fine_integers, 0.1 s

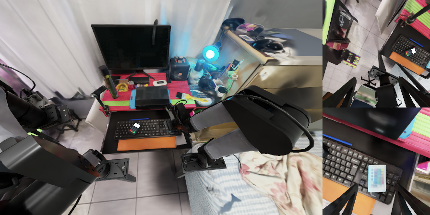R 239 -113 -15, 52 19 -83, 37 -93 2, 83. L 119 351 207, 15 8 -98, 50 -87 0, 92. Camera -85 2 570, 60 -8 -79, -9 -100 4
23868,-11254,-1541,-28712,-5597,-8749,8289,11871,35051,20669,-29835,-7959,-2607,9200

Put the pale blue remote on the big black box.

24065,-11243,-2272,-28661,-5597,-8729,8387,11876,35054,20673,-29838,-7942,-2612,9200
